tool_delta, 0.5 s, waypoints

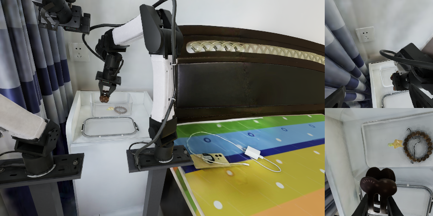R -215 312 694, -23 97 9, 95 20 25, 25. L -297 57 616, -12 48 87, 99 -1 14, 92. Camera 431, 6 44 89, 99 -14 0

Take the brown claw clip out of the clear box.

R387528528495495489495 L537525469479508511500
